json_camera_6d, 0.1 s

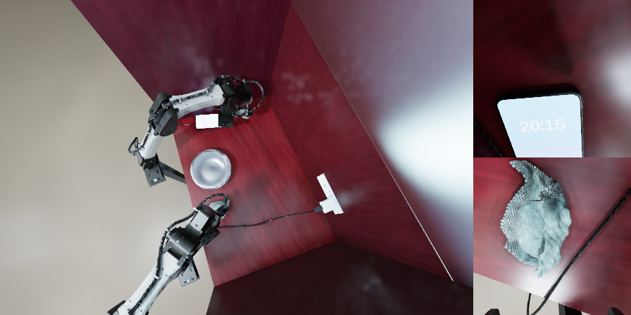R -108 256 845, 20 6 98, 64 75 -18, 66. L -51 -191 1019, -9 19 98, -5 98 -19, 93. Camera 1025, 0 -22 -98
{"right": {"position": [-0.108, 0.256, 0.845], "rotation": [0.741, -0.663, -0.108, 0.641, 0.746, -0.181], "gripper": 0.066}, "left": {"position": [-0.051, -0.191, 1.019], "rotation": [0.995, 0.062, 0.078, -0.047, 0.980, -0.192], "gripper": 0.093}}

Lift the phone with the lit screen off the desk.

{"right": {"position": [-0.107, 0.255, 0.845], "rotation": [0.740, -0.664, -0.109, 0.642, 0.745, -0.181], "gripper": 0.066}, "left": {"position": [-0.051, -0.199, 1.039], "rotation": [0.977, -0.012, 0.213, 0.059, 0.974, -0.217], "gripper": 0.094}}
